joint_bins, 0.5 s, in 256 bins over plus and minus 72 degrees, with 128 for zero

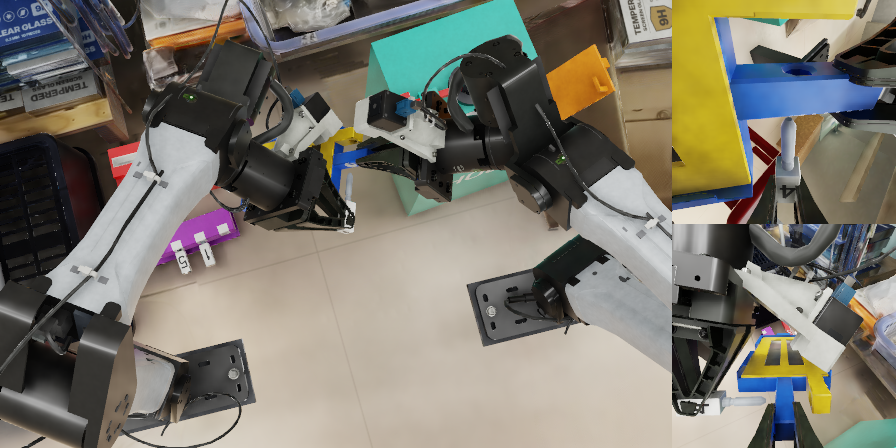R joints 23 53 32 -22 -42 -27, 193 -48 344, 24 82 -52, 94 -33 -8, 14. L joints -34 89 61 -64 54 -12, 132 -3 334, -47 -66 -59, -12 -61 78, 13. Camera -8 36 1157, 16 -4 -99, -23 -97 0

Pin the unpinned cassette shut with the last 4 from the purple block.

128 128 128 128 128 128 0 128 129 128 128 128 128 0
